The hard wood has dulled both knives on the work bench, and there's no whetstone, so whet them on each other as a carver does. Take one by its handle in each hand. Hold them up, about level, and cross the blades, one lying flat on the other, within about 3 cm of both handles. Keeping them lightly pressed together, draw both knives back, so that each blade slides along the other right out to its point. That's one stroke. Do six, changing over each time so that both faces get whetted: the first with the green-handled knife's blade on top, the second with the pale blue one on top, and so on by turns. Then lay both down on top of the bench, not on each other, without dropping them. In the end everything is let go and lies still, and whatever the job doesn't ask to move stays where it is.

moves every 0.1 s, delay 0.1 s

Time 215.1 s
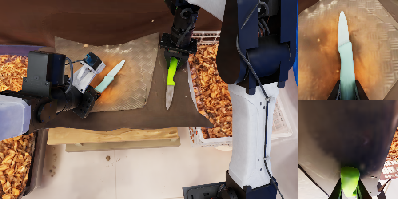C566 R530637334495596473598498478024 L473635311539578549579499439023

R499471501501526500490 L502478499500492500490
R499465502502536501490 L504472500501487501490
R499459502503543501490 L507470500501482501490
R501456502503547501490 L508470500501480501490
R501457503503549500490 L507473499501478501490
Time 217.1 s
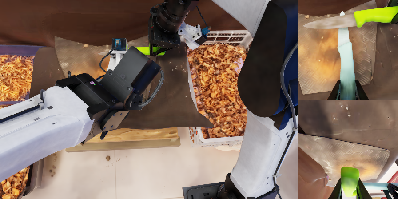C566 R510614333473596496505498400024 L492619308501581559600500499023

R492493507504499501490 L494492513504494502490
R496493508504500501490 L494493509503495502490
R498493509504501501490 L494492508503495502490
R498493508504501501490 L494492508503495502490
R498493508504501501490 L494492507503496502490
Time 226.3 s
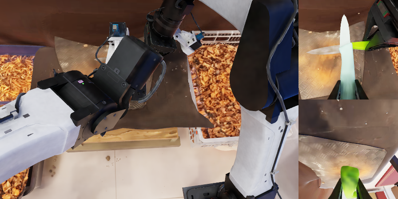C566 R508618330471595488509490401023 L495607311507572569600493498023

R503501519506505497490 L483512500496493505490
R504501520507505497490 L483511500496493505490
R504501519506505497490 L484510501496493505490
R505501519506505497490 L484510500496493505490
R507501520506506497490 L483510497496494505490
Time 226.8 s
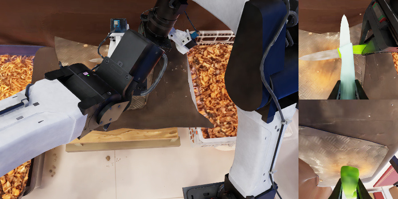C566 R505618330471595488512491401023 L495608314505573568600493500023

R510502519506507497490 L482511495496494505490
R511502519506507496490 L482511493496494505490
R511502519506507496490 L482511493496494505490
R511502519506507496490 L483511493496494505490
R510502518505507497490 L483511493496494505490
R508502515504505498490 L483510493496495505490
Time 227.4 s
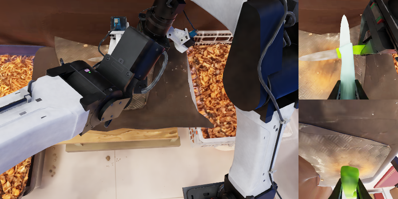C566 R505618331472595490511493401023 L495608314504573568600494500023

R506501511503504499490 L486509494497496504490
R504501507502502499490 L490507495498497503490
R502500502 L494506496499498502490
L496504497
L499502498
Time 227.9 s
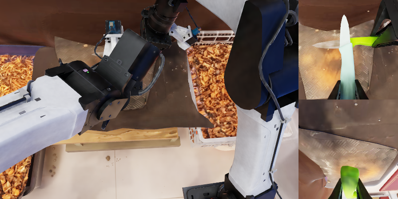C566 R507618335473596494507496400023 L491610313499575566600498505023

hold
hold
L501499500
L502499500
L502498500
L502497501
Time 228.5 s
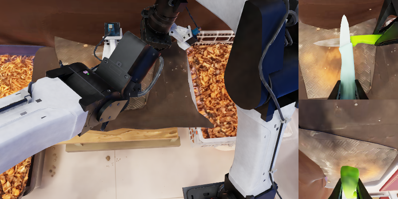C566 R507618335473596494507496400023 L491611313498575566600498505023

L502497501
L502498501
L502498501
R502496500500500500490 L502502500499501500490
R504492500501501501490 L502507499498501501490
R503489500502501501490 L501510498497501502490
R502486501503501501490 L501512498497501502490
R503486500503501501490 L501512497497501502490
R504485500503501502490 L501511495497501502490
R509485500503502501490 L500510492497502502490
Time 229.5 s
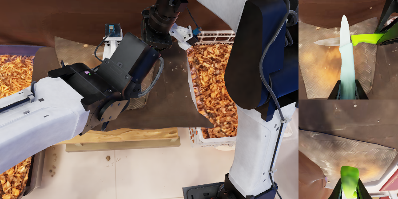C566 R507618335473596494507496400023 L490612313497576565600499505023

R513486500502503501490 L500509488498502501490
R519488498501505501490 L500507483498504501490
R523489496501505500490 L500503480499504500490
R525487496501506501490 L499501477499504500490
R525486496502506501490 L499500477499505500490
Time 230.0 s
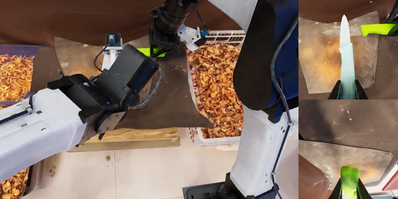C566 R513618334474596494502494400023 L490614308498577564600500502023

R525487495501506501490 L498502476499505500490
R525489494501506501490 L496504475499505500490
R525489493501506501490 L495504474499505500490
R524489492501506501490 L495504474499505500490
R523488491501506501490 L495504474499505500490
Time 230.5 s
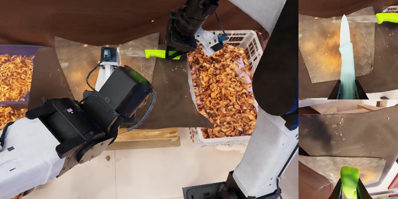C566 R524617332474596494493492401023 L489614299503575566600499497023

R523489491501506501490 L495505474499506500490
R523488489501506501490 L494508475499505500490
R523487487502506501490 L494509477499505501490
R514486491503504501490 L497509486498503502490
R504485495504501501490 L500507495497501502490
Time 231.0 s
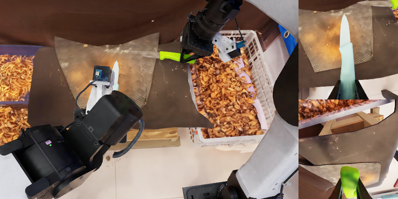C566 R533615328474596496484491402023 L487615290508575566600498491023

R488488504505497501490 L503505510497498503490
R478491509504494501490 L506503520496496503490
R465493513505491502490 L510499532497495502490
R459497516505489502490 L510494539498493501490
R466502510502492501490 L507495532499494500490
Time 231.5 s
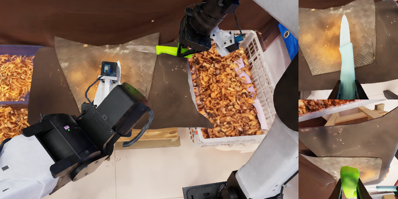C566 R528611331473596500489496401023 L488617296503577563600501494023

R470503509502493501490 L506496527499496500490
R473501508502494501490 L503497522499496500490
R475500507502494501490 L503497522499496500490
R477501505502495501490 L503498519499497500490
R482502503501496501490 L501499514
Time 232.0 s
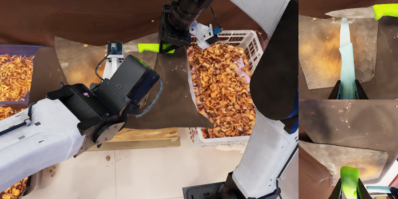C566 R517612334473596499499498400023 L491616305499577563600501500023

R485501503501497501490 L500499512499498500490
R486500504501497501490 L500499511
R487501503501497501490 L501499512499498500490
R487501502501497501490 L501499512
R487501501 L501499511
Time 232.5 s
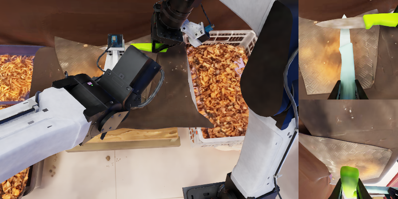C566 R512613335472596498502499400023 L491616309497577564600501503023

R487501502 L501499510499498500490
R489500502 L500500507
R492500502 L500501505
R495500502 L499501504
R495500502 L499501504
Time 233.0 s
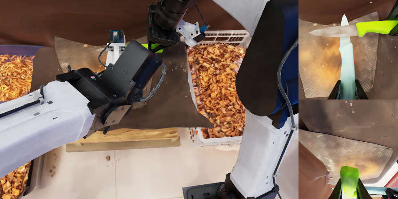C566 R510613334472596498505499400023 L491615311497577564600501504023

R495500502 L499501503
R495500502 L499501502
R496500502
R498499502
hold
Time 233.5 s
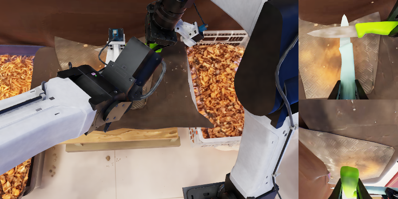C566 R509613335472596498505499400023 L491615312496577563600502505023

hold
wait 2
R499505500499499500490 L501497501501500499490
R498510500498498499490 L501494502
R498512500497499499490 L501491503502500498490
R499512499497499499490 L501490503502500497490
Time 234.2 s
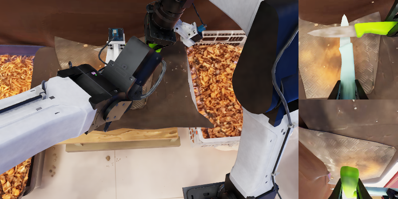C566 R509615335472596497505498400023 L491615312496577563600502505023

R502507499 L500492500502500498490
R504503499499500499490 L501491499503501498490
R509502499499501498490 L501491494503502498490
R514503498499502498490 L501491491503502498490
R521503497498504498490 L501491484503503498490
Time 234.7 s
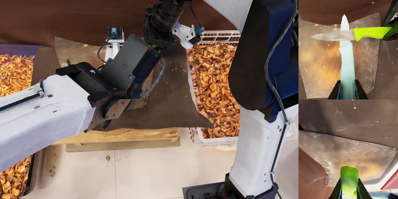C566 R508617335472596495505496400023 L491615312496578563600501505023

R527503496497505498490 L500491480503504498490
R534502495498507497490 L500491478504505498490
R536498495499507496490 L500489478505505497490
R536496493499507496490 L500490478505505498490
R535495493500506496490 L499490479506505498490
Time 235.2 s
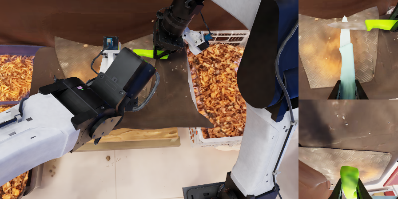C566 R515619334470595492498491400023 L489614305500578562600499501023

R536495490499506496490 L498493477506505498490
R536495488499507496490 L496495476506505498490
R537494486499507496490 L495495474506505497490
R538493484499508496490 L494496472506506497490
R535495483498507497490 L492498470507506496490
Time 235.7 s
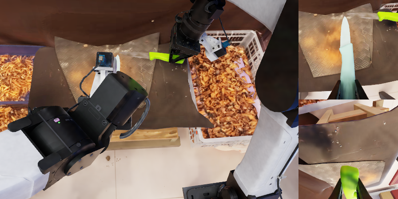C566 R527620331472595491488487402023 L488613295507576565600496494023

R533497483498507497490 L490499468507506496490
R520501488498503497490 L493496481507504496490
R509503492498500498490 L498493495506501497490
R491502502500496498490 L503494514502497501490
R478502508502492499490 L507495527500495503490
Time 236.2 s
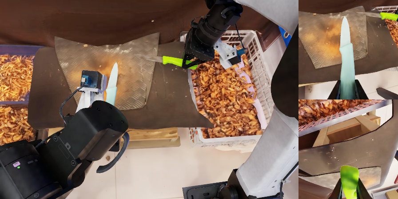C566 R535620328472596490480484403023 L485611287515572568599491488023

R465501512503489499490 L511492538500493503490
R461500511504488500490 L510489542501492502490
R468499509503490500490 L508491535501494501490
R474498506503492500490 L506494530502495501490
R478498504503493499490 L503497525502495501490
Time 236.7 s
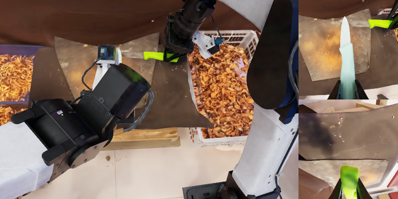C566 R521620333473596492494490401023 L490611300505575566600496497023

R481498501502494499490 L502498522502496501490
R483498501502494499490 L502497520502496501490
R488499500501496499490 L501495517502497500490
R492500499501497499490 L501495515503497500490
R493500498500497499490 L500496512502498501490
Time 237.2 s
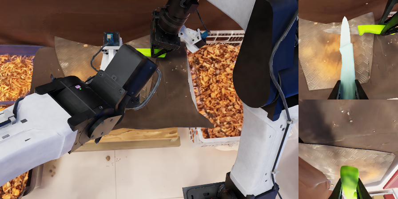C566 R512619335472596493501493400023 L491611307501576565600497501023

R493500499501497499490 L500498511
R493499500501497499490 L500498511502498501490
R493499499501497499490 L499498510
R494499499501497499490 L500498509
R497500498 L500497507
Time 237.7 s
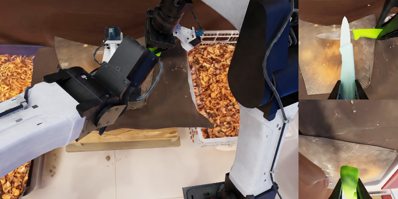C566 R509619335472596494504495400023 L491612310500577564600498503023

R500501498 L500496506
R502502499 L500495505
R502502499 L500495505
R502501499 L500496504
R502501499 L501496504
L500496503
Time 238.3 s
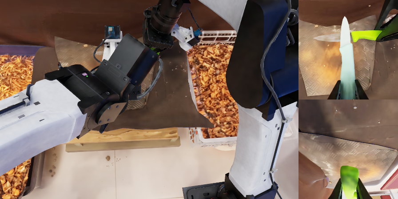C566 R508619335472596494505495400023 L491612311499577564600498504023

L500497503
L500498502
hold
hold
hold
